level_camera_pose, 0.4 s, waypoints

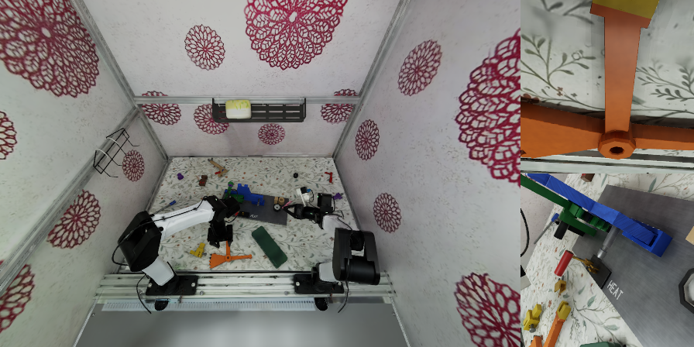R 125 764 414, -87 34 37, 48 77 41, 16. L -161 811 261, 6 95 -30, 99 -1 15, 40. Camera 887, 0 77 64, 100 0 0
R531691353413534537548577541016 L460703315506595470599499515040

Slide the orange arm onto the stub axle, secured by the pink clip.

R531691353413533537547578542000 L462717313507596473599497516039
